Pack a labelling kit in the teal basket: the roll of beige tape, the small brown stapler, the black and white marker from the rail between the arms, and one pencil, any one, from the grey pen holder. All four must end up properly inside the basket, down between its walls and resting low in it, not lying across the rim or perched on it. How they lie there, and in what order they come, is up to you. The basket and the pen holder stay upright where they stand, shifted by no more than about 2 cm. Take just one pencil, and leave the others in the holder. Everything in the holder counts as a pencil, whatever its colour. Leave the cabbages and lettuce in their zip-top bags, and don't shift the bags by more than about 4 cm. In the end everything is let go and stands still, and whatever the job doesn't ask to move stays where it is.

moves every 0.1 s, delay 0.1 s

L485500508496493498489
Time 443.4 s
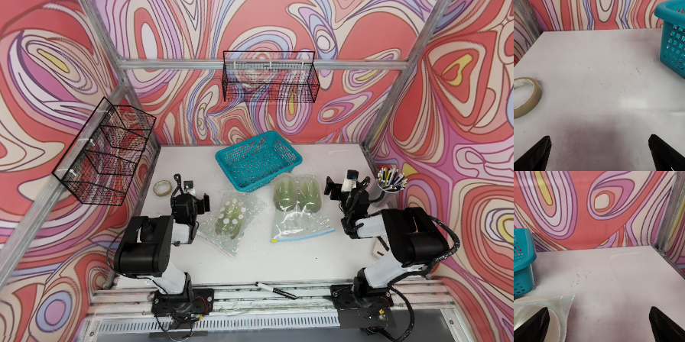C551 R591685397502516599600504498090 L435702384485544589599507514091

L471500516492485496489
L450499530488475493476
L436501537484467490482
L432508534480466488476
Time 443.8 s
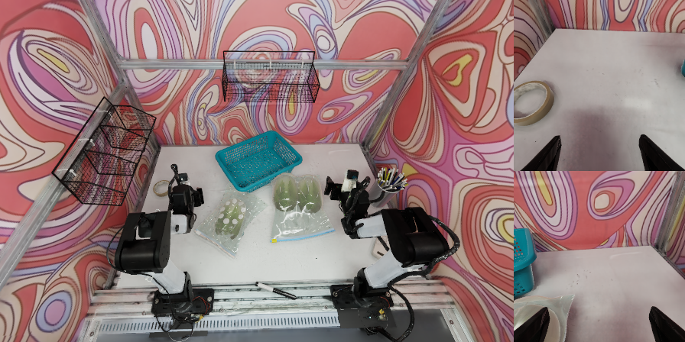C551 R591685397502516599600504498090 L426700392475548584596504526067

L434513527478467487484
L448517514479473488484
L461518504481478490492
L479519493485485493500
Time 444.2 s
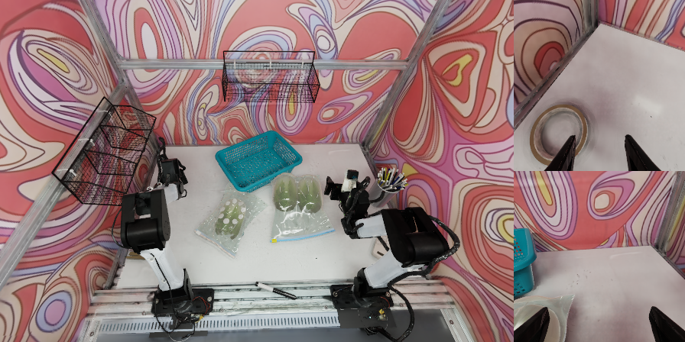C551 R591685397502516599600504498090 L406698406459562567585499553042

L490516489489491495500
L495513488493494497500
L495508492496496499500
L494504496498496500500
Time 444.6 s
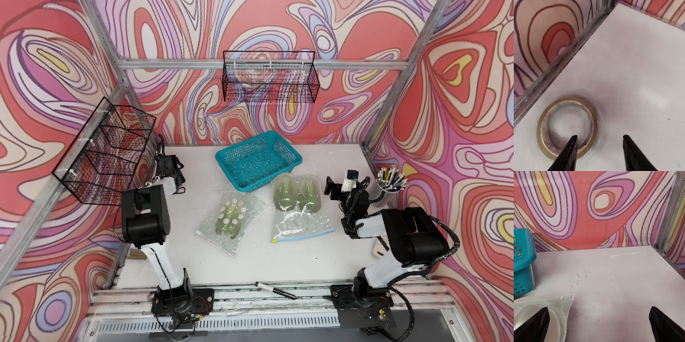C551 R591685397502516599600504498090 L404701404458570557580500559040

L494503497498497500500
L495502497499497500500
L496500499
L498498501
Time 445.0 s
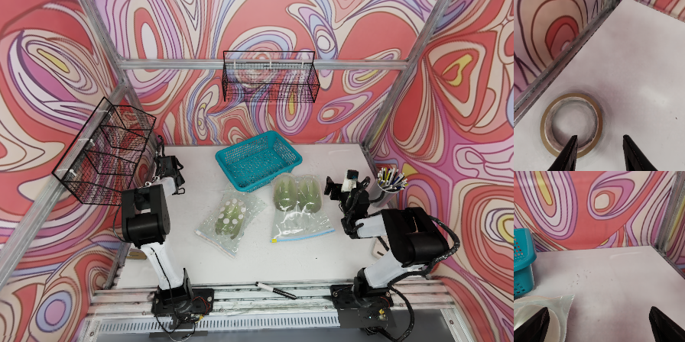C551 R591685397502516599600504498090 L403703403456571555579501562040

L499498502
L500498502
hold
hold
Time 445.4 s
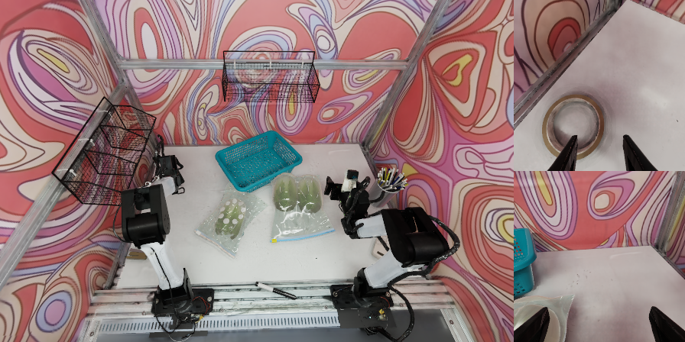C551 R591685397502516599600504498090 L402702403456571555578501562040

hold
L495509507
L490518514
L488524517
L489524516
L494517513502502501500
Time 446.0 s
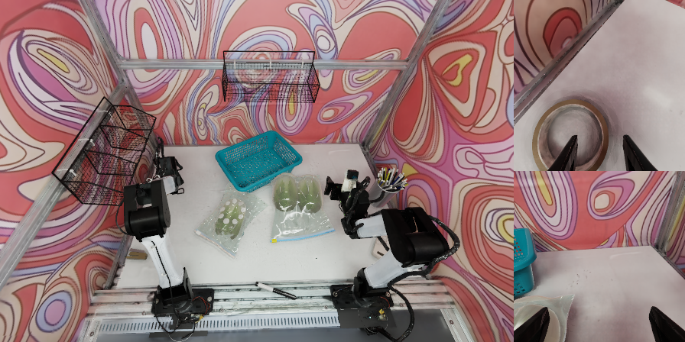C551 R591685397502516599600504498090 L399709405455573552577502564040

L497510513504503501500
L499508512504503501500
L500509510504503501500
L501506507503503500500
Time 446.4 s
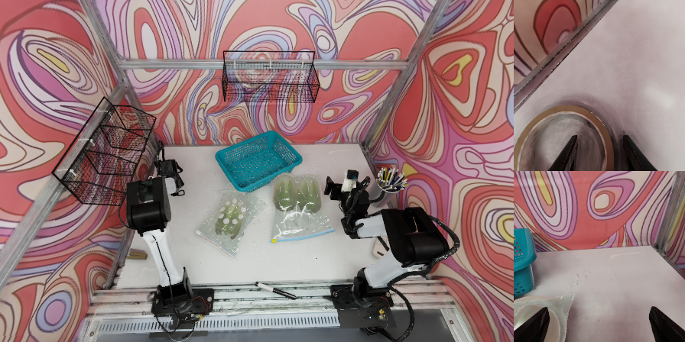C551 R591685397502516599600504498090 L397715407454572552577502564040

L502505504502503500500
L503505501500503499460
L503505501500503499460
L504505500499503499483
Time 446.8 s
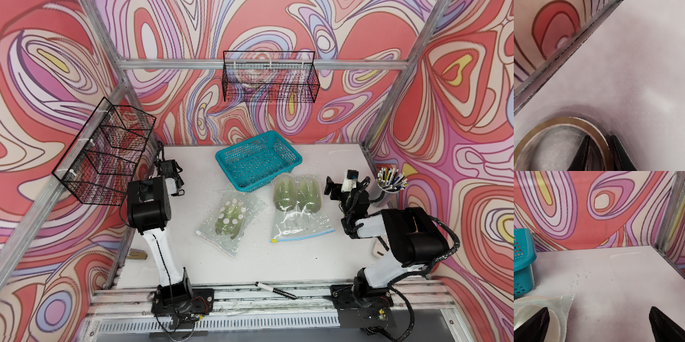C551 R591685397502516599600504498090 L397714409453570555577501564015

L505509495497503498488
L505508496498503498488
L505508496498503498488
L505508496498503498490
L505508496498503498490
L508494497498504498490
L512479497498504498490
L533469501498509499490
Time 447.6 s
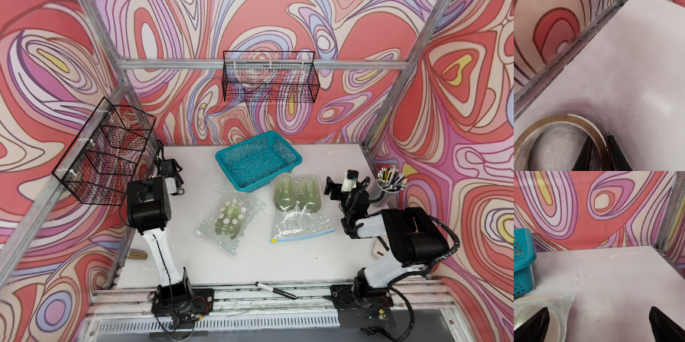C551 R591685397502516599600504498090 L397714410454570555577501564012

L553458506499513499490
L571452514502517500490
L581452518503520500490
L567462513503516500490
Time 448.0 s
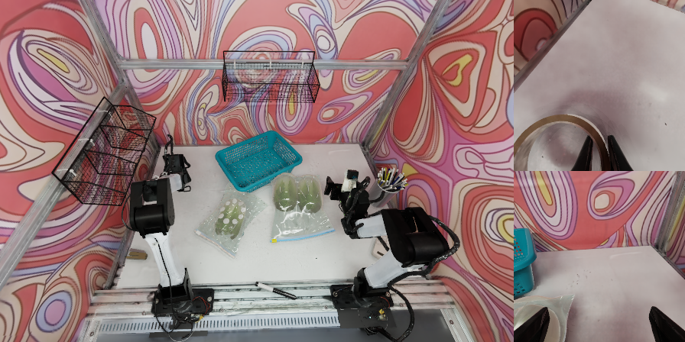C551 R591685397502516599600504498090 L411707411461572557584502554012

L550471508502512500490
L527478503502507500490
L512479501502504500490
L505479501503502500490
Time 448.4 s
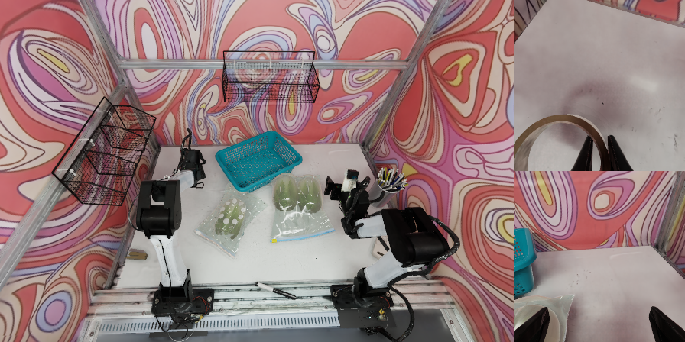C551 R591685397502516599600504498090 L426704414469573561590502544012

L505478503504502500490
L505477504505502500490
L505477504505502500490
L503479504505502500490
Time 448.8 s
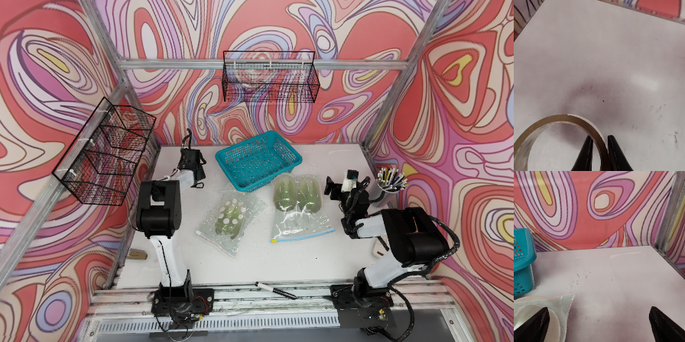C551 R591685397502516599600504498090 L426703414469573560590502544012

L502485503503501500490
L502495502
L501502500
L501505498
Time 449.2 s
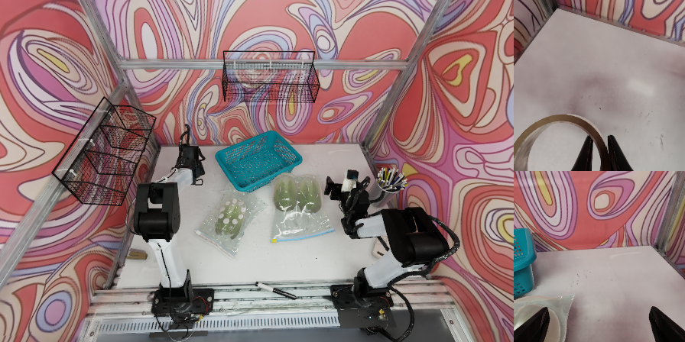C551 R591685397502516599600504498090 L427697415469570564590500543012

L501505498
L501505499
L501504499
L501504499
L501504499
L501504500
L501504500
L500504500
L500504499
L500504499
L512492500500506500490
L524480501501512500490
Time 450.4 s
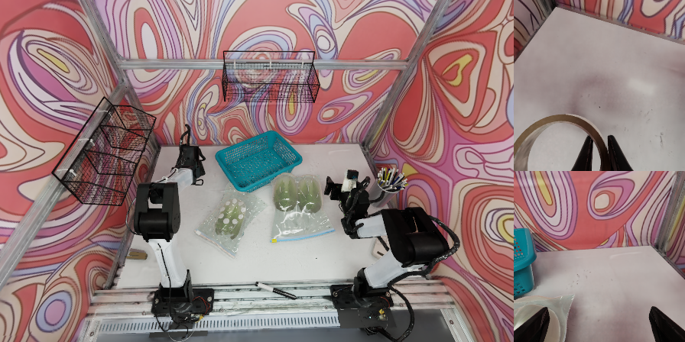C551 R591685397502516599600504498090 L427697415470571564591501542012

L543462502502521500490
L555442503504528500490
L565429507507532499490
L570428509508535499490
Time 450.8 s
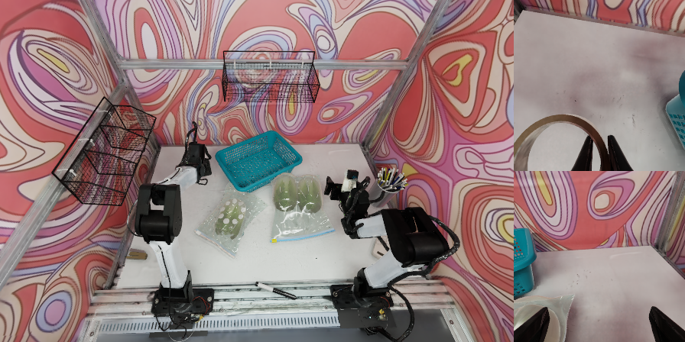C551 R591685397502516599600504498090 L440692416483572567597501524012

L576447508506537499490
L580467507503538499490
L584485507501538499490
L585498511501537500490
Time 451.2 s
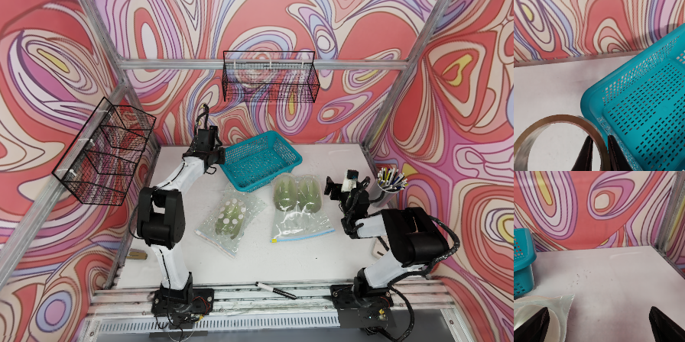C551 R591685397502516599600504498090 L464674421510566575599500488012

L586509511500537500490
L585510508500536500490
L584505507501535499490
L583501505502534498490
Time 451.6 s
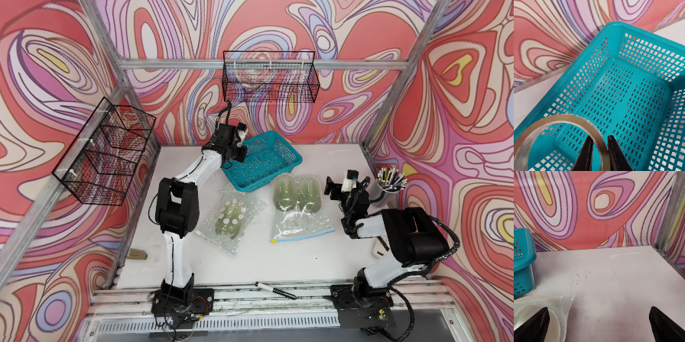C551 R591685397502516599600504498090 L491676426535566567588500453012

L569511507501528498490
L555524508499522499490
L534541511497514500490
L521549514496508501490
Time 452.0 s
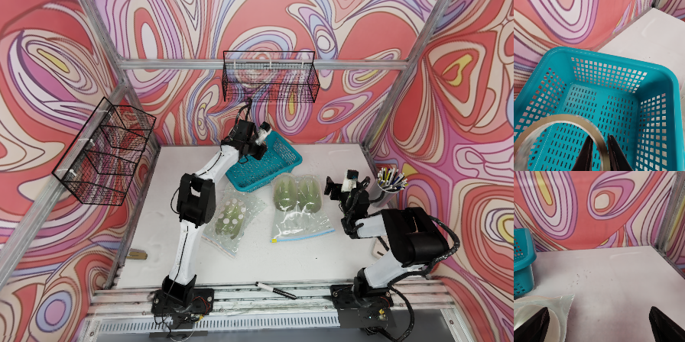C551 R591685397502516599600504498090 L513678431553563556573500431012

L514551517496504501490
L513547520498503500490
L514543520
L514542519499502499490
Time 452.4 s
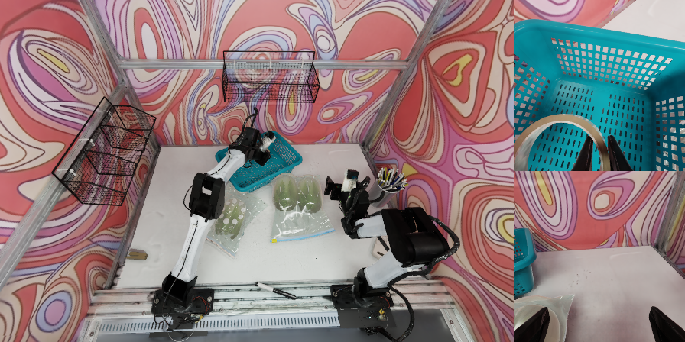C551 R591685397502516599600504498090 L517696436553567551570499429012

L513535515
L511528511
L506523504
L506517505
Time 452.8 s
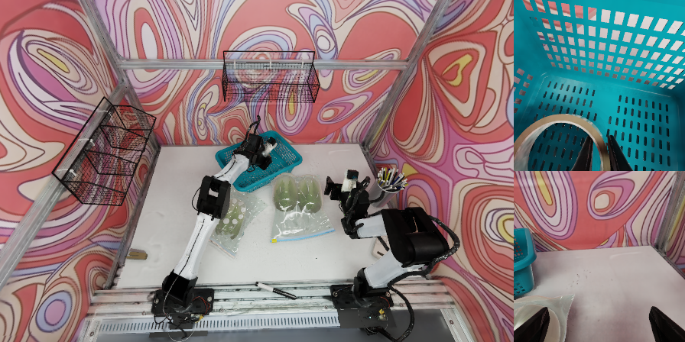C551 R591685397502516599600504498090 L519709440553569549570498428012

L505508506502501498490
L504507504
L504505503501502498521
L504503502501502498521
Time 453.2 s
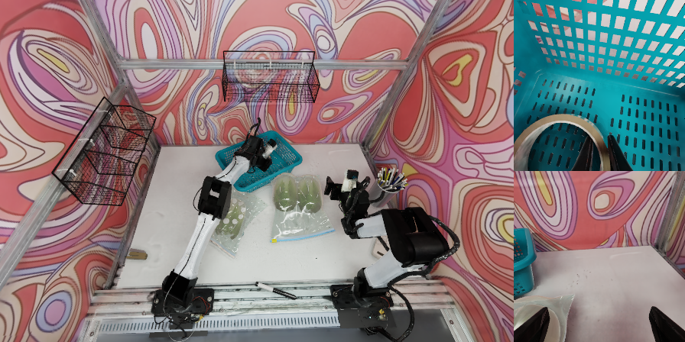C551 R591685397502516599600504498090 L520711441553569550570498428013

L503502502501501498517
L503502502
L503502502
L502503501
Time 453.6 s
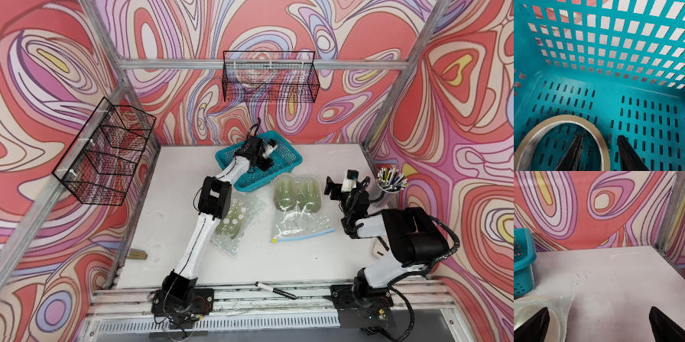C551 R591685397502516599600504498090 L520711441554568550569498428031

L501502501
hold
L500498501
L500498501
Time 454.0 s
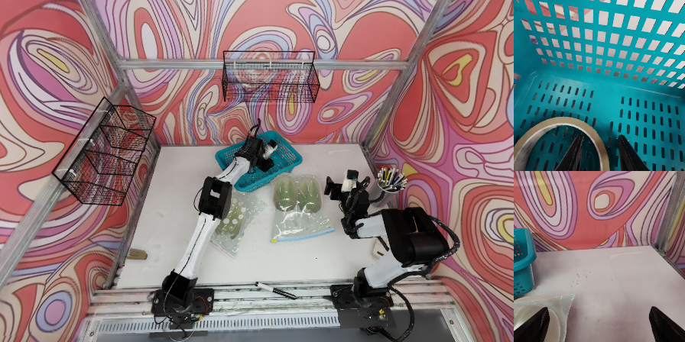C551 R591685397502516599600504498090 L521712441555568549569497427031

hold
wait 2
L498488499
L498476497501500500500
L494459489
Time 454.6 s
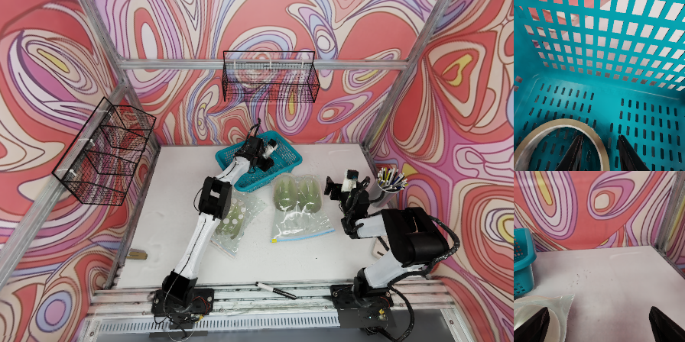C551 R591685397502516599600504498090 L521711442555567550569498427031

L489443481501500499500
L485423473503500498500
L484405472506500497500
L480402470507499497500
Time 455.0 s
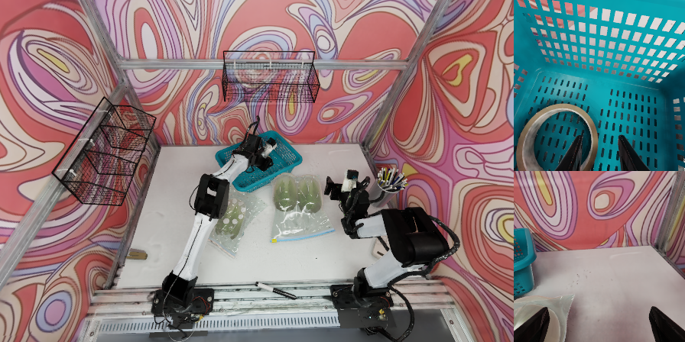C551 R591685397502516599600504498090 L519703436554569548569496427031

L476411467506497497500
L458437457501491500500
L443457452497485501500
L429470451496478502505
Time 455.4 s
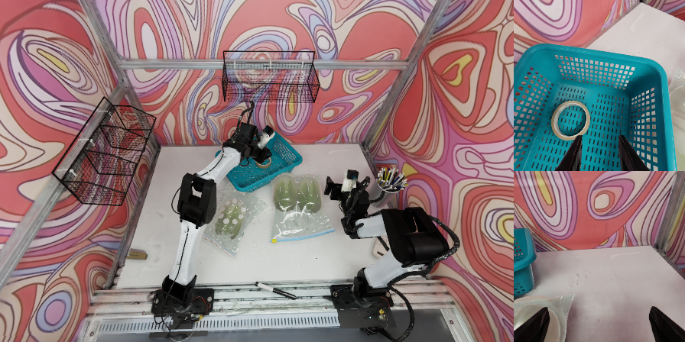C551 R591685397502516599600504498090 L513679424555564553570498429031

L423471455498474501505
L423473456500471501506
L424477455500470501500
L426485452500469501500
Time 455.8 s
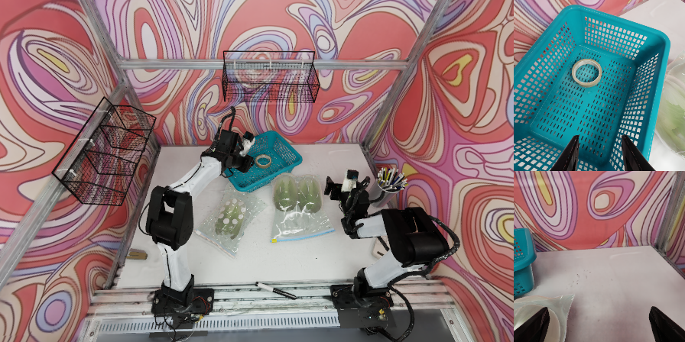C551 R591685397502516599600504498090 L492674407541569559584496446038

L426494449499468501500
L427505447498468501505
L428511446498468502505
L430517445498466502505
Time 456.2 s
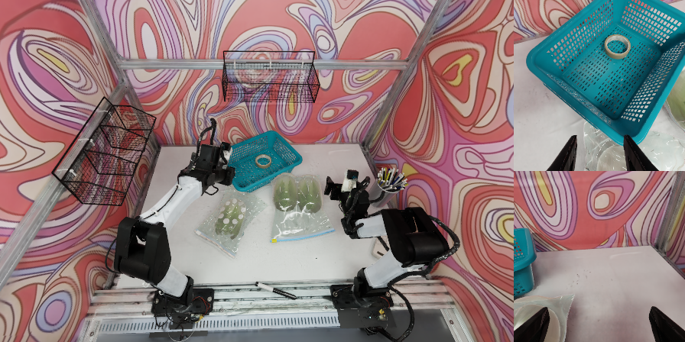C551 R591685397502516599600504498090 L473673390524571566595496470042

L431521444498465502500
L430524442497461501500
L429526441496458501500
L428528440495454501505
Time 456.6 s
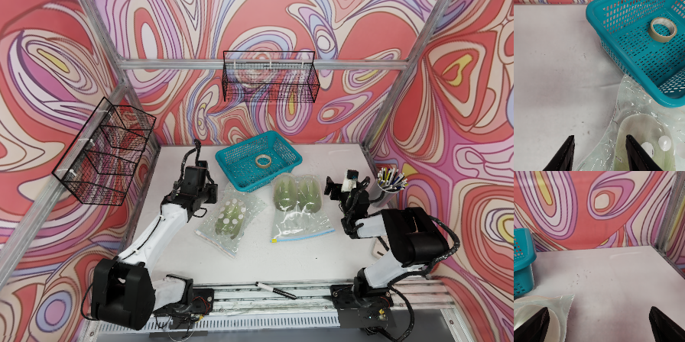C551 R591685397502516599600504498090 L455680373502573568600495502046

L427530438494452501505
L427530437494450501506
L427530436493450501500
L430529437493450501500
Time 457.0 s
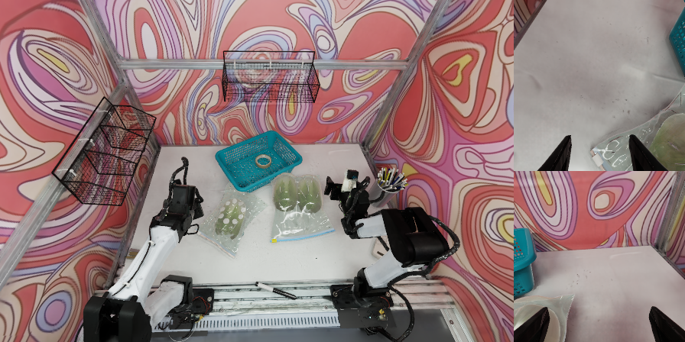C551 R591685397502516599600504498090 L436687357475576561590494544053

L432529437493450502500
L436528437493451502500
L439526438493452502500
L443522441494454501506
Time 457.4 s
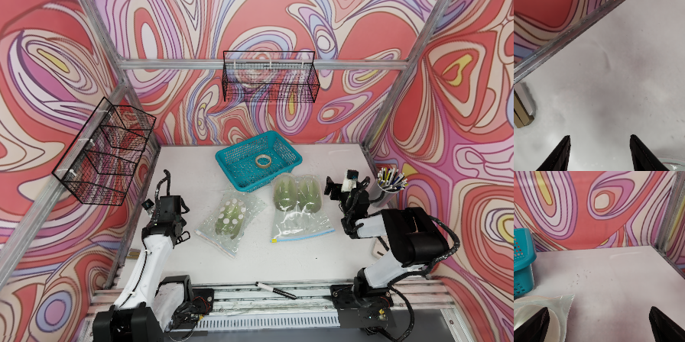C551 R591685397502516599600504498090 L417694342453579539558495581053

L448521444494455501506
L460519452494463501500
L470516459494471501500
L483509471496482502500
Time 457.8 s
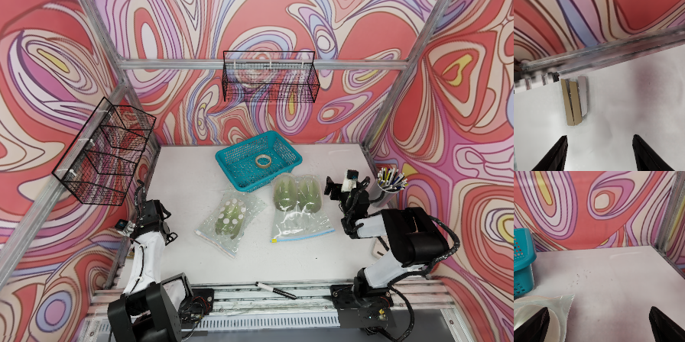C551 R591685397502516599600504498090 L402700329444582513519498598059

L490505479496489503500
L496503484496494504500
L497503484496495504500
L498502484496496503500
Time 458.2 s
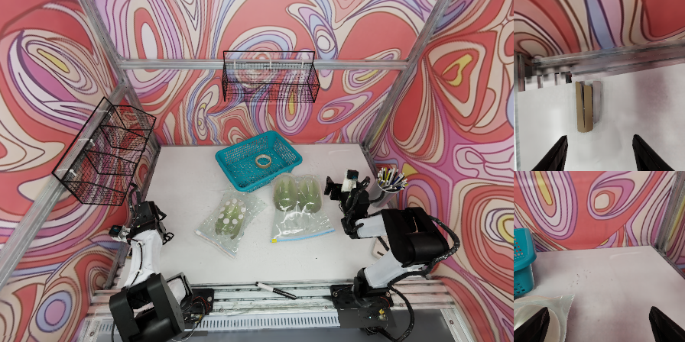C551 R591685397502516599600504498090 L399701327443582508510498599059

L498502484496496503500
L499502486496497503500
L499501488497498502500
L500501492497499501500
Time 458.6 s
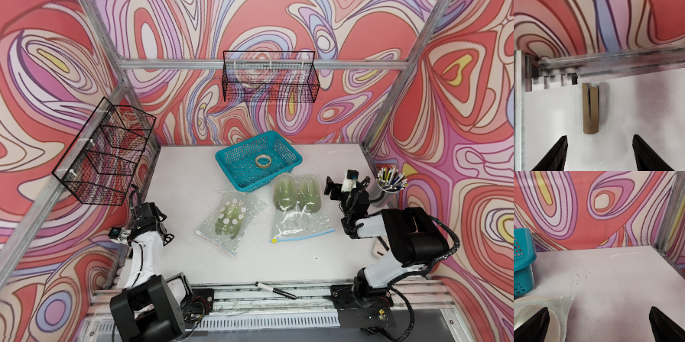C551 R591685397502516599600504498090 L398701324441581505508499600059

L501501495
L501501498
hold
hold
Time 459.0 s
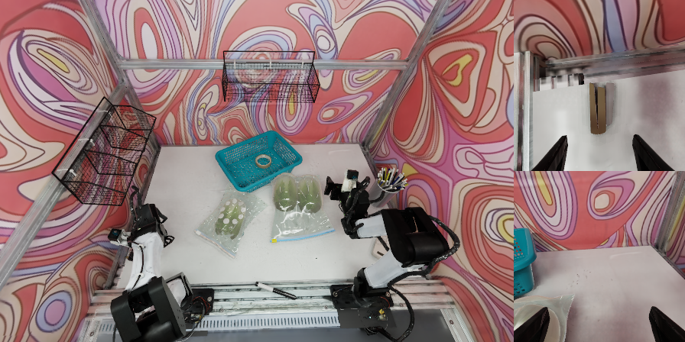C551 R591685397502516599600504498090 L398701323440580503507502600059

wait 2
L491509502501501501500
L481518504501501503500
L477525506501502504500
L477524513502504504500
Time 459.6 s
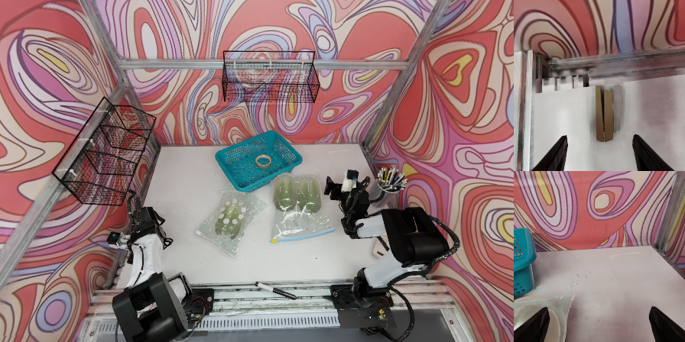C551 R591685397502516599600504498090 L396706320440580499504504600059

L481517517505505505500
L484512519506505504500
L489511517506505503500
L493514514505504502500
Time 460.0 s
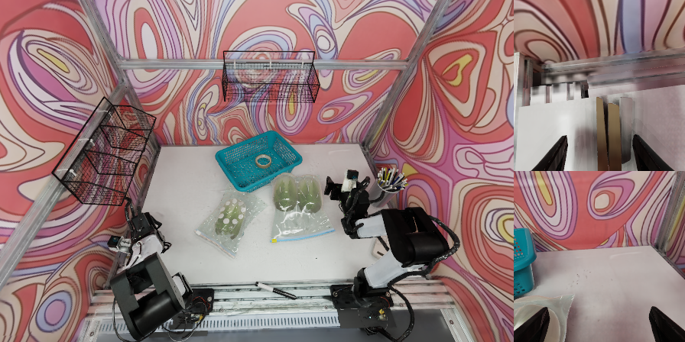C551 R591685397502516599600504498090 L391713321438578499505505600059

L496510511504503501500
L496504511505503501500
L499502508503503500460
L500502507502503499460
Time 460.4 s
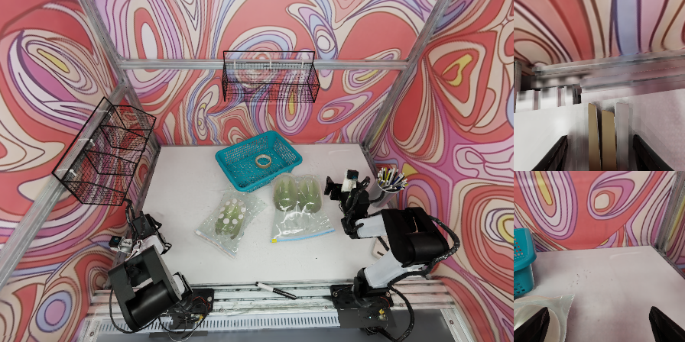C551 R591685397502516599600504498090 L390715322436577502506503600050

L500502505501503499460
L500502505501502499467
L500502505501502499467
L501502504501502499467
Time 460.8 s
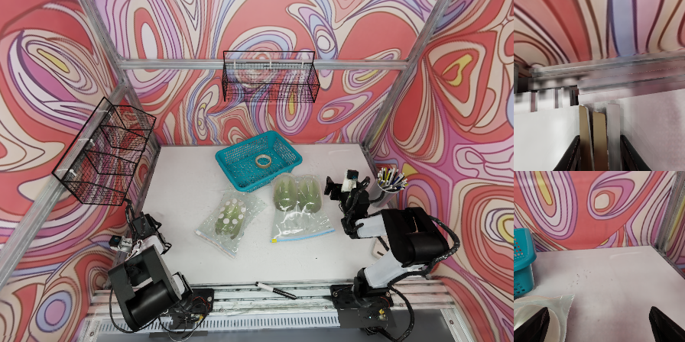C551 R591685397502516599600504498090 L390715323436577503507502600034

L501502502
L502502501
L504490501
L506478500
